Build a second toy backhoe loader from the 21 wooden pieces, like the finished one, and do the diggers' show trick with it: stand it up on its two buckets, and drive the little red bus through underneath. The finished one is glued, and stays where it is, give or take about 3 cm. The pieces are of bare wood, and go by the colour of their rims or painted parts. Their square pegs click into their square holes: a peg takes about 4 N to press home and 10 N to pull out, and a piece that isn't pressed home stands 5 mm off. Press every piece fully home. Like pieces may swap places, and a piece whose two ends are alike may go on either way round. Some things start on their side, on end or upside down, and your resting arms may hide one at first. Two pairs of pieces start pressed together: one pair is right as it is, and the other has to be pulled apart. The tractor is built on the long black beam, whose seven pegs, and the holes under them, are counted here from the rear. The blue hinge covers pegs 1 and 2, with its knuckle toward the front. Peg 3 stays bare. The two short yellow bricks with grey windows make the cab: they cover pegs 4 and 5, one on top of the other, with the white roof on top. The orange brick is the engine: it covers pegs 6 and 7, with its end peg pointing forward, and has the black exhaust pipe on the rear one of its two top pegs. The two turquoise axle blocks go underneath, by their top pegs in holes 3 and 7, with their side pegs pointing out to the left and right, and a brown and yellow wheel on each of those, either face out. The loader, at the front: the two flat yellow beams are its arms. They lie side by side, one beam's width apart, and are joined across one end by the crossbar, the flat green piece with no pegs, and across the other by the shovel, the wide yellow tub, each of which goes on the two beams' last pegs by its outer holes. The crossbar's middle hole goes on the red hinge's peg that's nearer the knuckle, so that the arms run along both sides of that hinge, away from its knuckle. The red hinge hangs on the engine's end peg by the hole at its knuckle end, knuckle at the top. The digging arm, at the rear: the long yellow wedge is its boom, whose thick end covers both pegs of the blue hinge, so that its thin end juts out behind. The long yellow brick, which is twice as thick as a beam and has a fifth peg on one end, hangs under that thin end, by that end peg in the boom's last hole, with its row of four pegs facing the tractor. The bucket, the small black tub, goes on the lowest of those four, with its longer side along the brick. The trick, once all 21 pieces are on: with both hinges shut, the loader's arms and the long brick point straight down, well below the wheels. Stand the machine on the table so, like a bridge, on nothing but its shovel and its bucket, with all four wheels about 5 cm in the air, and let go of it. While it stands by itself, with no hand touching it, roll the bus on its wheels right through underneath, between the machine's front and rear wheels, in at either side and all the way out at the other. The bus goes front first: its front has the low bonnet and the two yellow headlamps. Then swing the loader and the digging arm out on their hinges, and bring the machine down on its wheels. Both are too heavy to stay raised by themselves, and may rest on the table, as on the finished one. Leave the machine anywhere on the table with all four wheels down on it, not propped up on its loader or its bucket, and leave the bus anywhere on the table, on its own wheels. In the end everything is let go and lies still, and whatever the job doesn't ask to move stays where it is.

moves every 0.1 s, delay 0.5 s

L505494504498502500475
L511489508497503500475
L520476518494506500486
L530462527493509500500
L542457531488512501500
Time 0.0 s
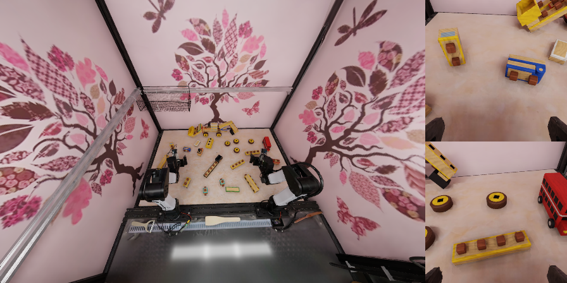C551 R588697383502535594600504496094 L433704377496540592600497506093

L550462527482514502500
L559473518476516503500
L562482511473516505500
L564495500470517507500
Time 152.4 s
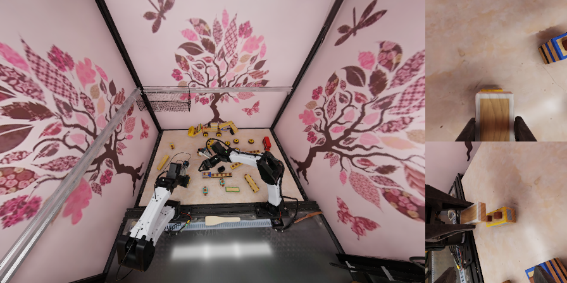C551 R476689346422555470529574560068 L455698329523586546593495463031

R501508493496495503500 L496505502502498502490
R501508493496495503500 L495504501502499502490
R501508493496495503500 L495505500501499503490
R501506495497496503500 L495505500501499503490
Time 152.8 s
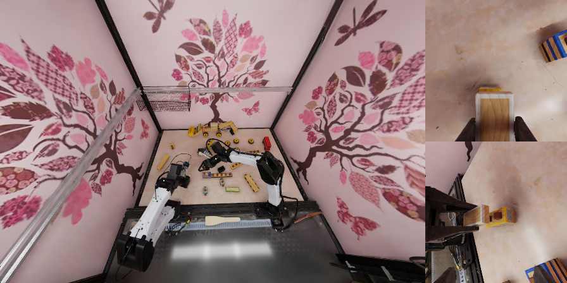C551 R476689346422555470529574560068 L455699329523585547593495464031

R501502498498498502500 L495505500501499502490
L495505500
L496505500
L496505500
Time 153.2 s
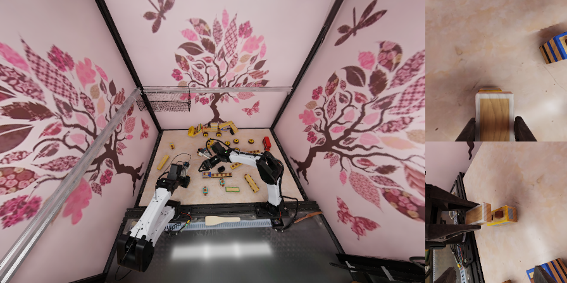C551 R476690345422554467527575560068 L455699329523585547593495464031

L496505500
L496505500
L496505500
L496505500
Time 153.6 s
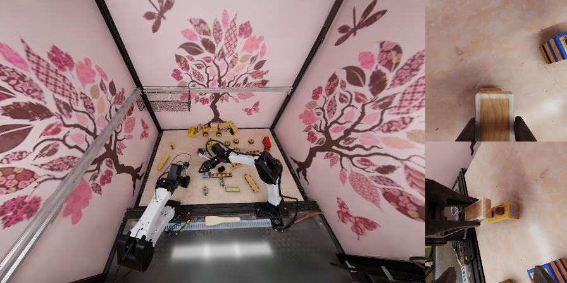C551 R476692343423553465525577559068 L455699329523585547593495464031

L496505500
L496505500
L496504500
L496502501
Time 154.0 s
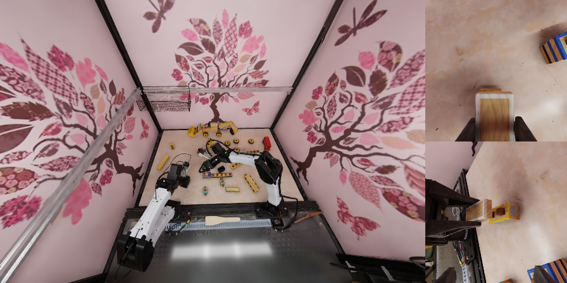C551 R477691344422552464524577559068 L455699329523585547593495464031

L497500502
L498500501
hold
hold
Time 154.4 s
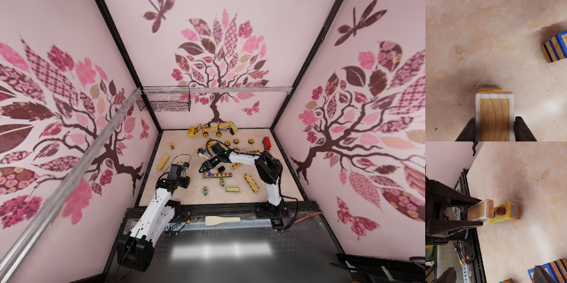C551 R477691344422551464524577559068 L455700329522585547593495464031

L497504500
L495507500
L495510500
L497509500
L500507501
L501505501
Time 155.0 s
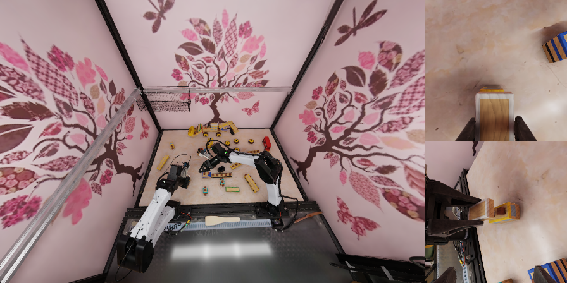C551 R477691344422551464524577559068 L455701329522585548593496464031

L501504502
L501504501
L501502501
hold
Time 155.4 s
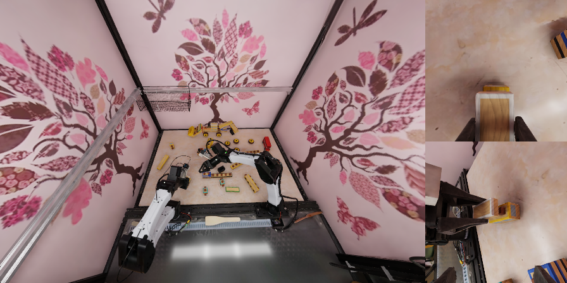C551 R477691344422551464524577559068 L453704328521586547594497465031

hold
hold
hold
hold
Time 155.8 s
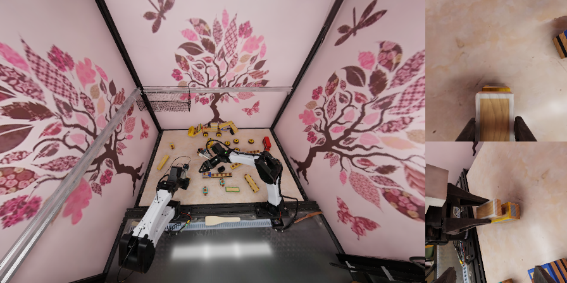C551 R477691344422551464524577559068 L453705328521585548594497465031

L501501500501500499490
hold
hold
hold
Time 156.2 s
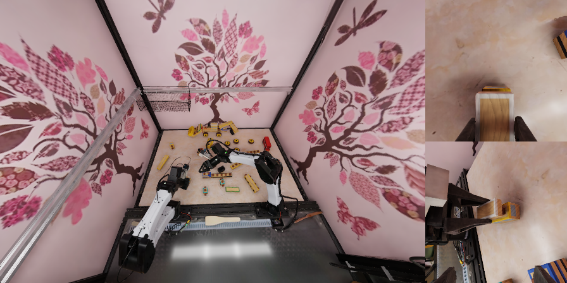C551 R477691344422551464524577559068 L453705329521585548593497465031

hold
hold
hold
hold
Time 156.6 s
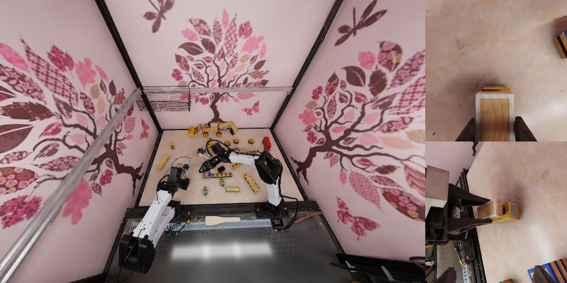C551 R477691344422551464524577559068 L453706329521585549593497464031

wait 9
L501500499
hold
L501501499
L500503499
L500504500
L500504500
L500504500
L500505499
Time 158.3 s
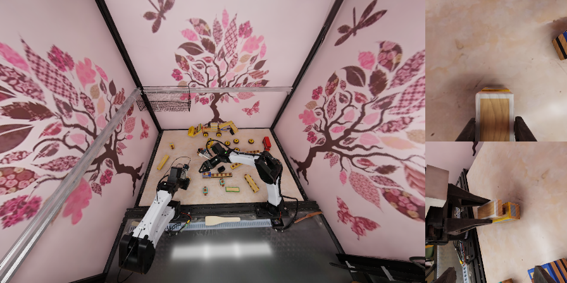C551 R477691344422551464524577559068 L454706329522584549594496465031

L500505500
L501504501
L501503501
L500503500
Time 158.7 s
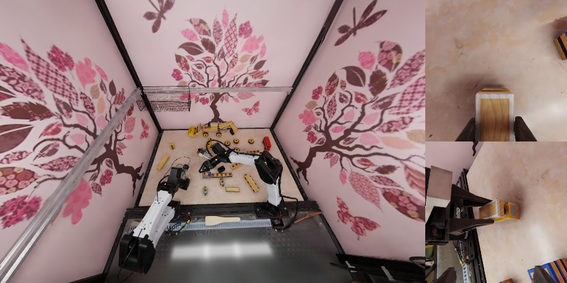C551 R477691344422551464524577559068 L454707329522584549594496465031

L500503499
L500503498
L500503499
L500503498
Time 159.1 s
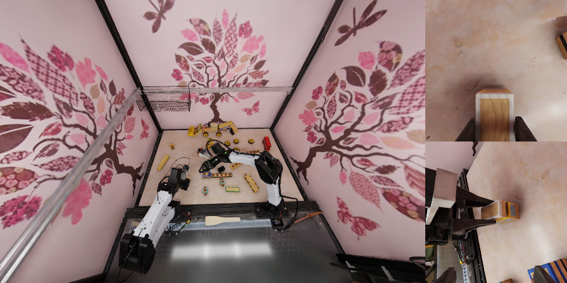C551 R477691344422551464524577559068 L454708329522584550594496465031

L500503498
L500503498
L500503498
L500503498
L500503498
L499503498
L499503498
L499503498
L498512492494500502490
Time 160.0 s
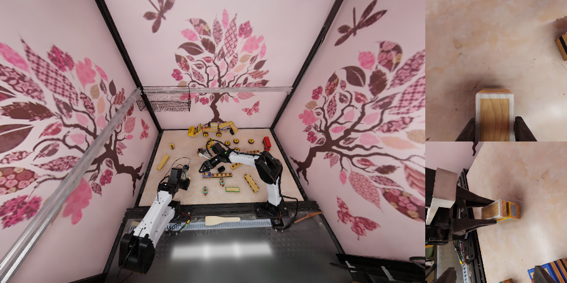C551 R477691344422551464524577559068 L454708329522584550594496465031

L496521486489499503490
L494529479485499504490
L491535471482499505490
L490536466481499506490
L488540461479499507490
L488540461479499506490
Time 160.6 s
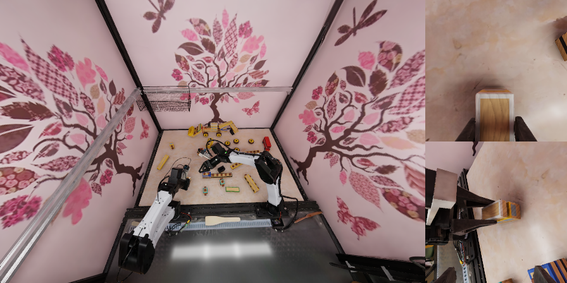C551 R477691344422551464524577559068 L454708329521584550594497465031

L488538462479499506490
L494517482490499503490
L500497501500499500490
hold
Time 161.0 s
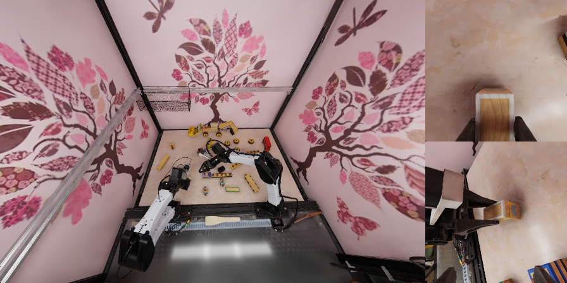C551 R477691344422551464524577559068 L454709329521585548594497465031

hold
hold
hold
hold
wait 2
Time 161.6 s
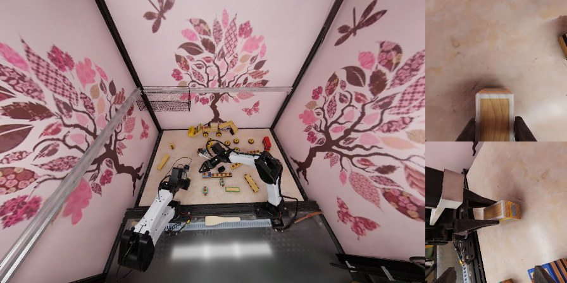C551 R477691344422551464524577559068 L454709329521585548594496466031

hold
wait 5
L500501498499500500534
L500501498499500500534
L500500499499500500529
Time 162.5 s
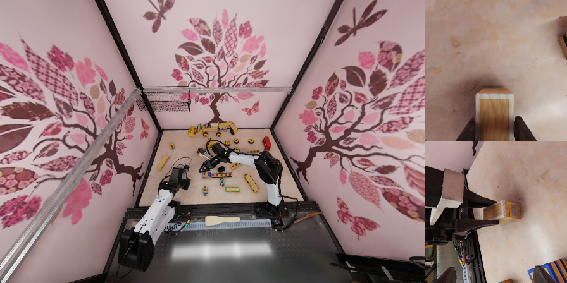C551 R477691344422551464524577559068 L454709329521585548594496466031

L502496504
L502494507504501499500
L503493508505501498500
L503492508506501498500
L503492508506501498500
L503492508506501498500
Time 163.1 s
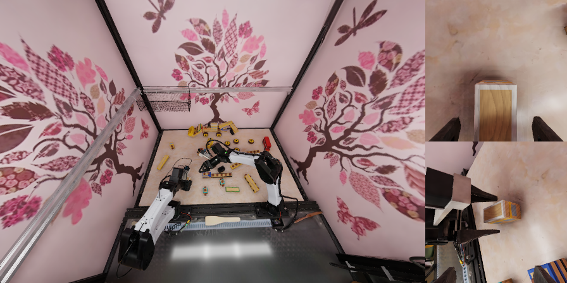C551 R477691344422551464524577559068 L453711327519588544594496467063

L501483506505501498500
L500473503505500499500
L499461498504501499500
L499451496505501499500
L495447495
L492446494500501500500
